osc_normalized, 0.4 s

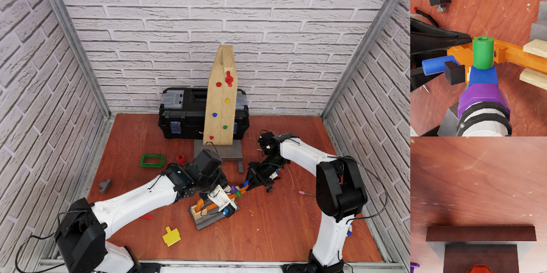R 292 -108 74, -27 54 -80, -89 -45 0, 16. L 252 -6 166, 34 -56 -75, -35 67 -66, 20. Camera -116 65 887, 63 -1 -78, 1 -100 1

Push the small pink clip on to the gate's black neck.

[0.000, 0.000, 0.000, 0.000, 0.000, 0.000, 1.00, 0.004, 0.001, 0.006, 0.000, 0.000, 0.000, 0.70]
